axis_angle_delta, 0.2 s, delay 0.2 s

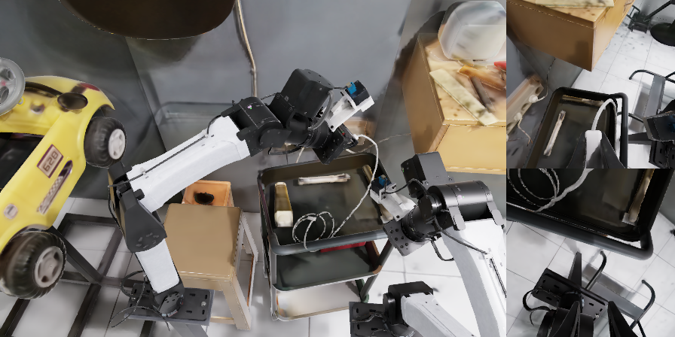R 120 -244 196, 25 5 -97, 55 -83 10, 29. L 255 -130 340, 37 -73 -57, -89 -45 0, 12. Camera -247 -16 887, 60 11 -79, 10 -99 -6

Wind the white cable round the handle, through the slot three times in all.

right position: 0.5 0.2 0.9; rotation: 0.29 0.00 -0.96 40.6; gripper: 3.0
left position: 0.6 0.9 8.6; rotation: -0.48 -0.15 0.86 18.7; gripper: 0.0
